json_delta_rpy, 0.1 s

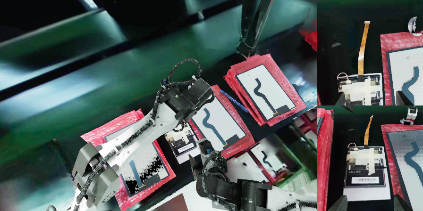R 186 -94 103, 77 26 -58, 33 -94 2, 56. L 342 -34 123, 39 -2 -92, 31 -94 16, 60. Camera 56 44 818, 41 -2 -91, -7 -100 -1

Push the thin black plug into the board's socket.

{"done": true}
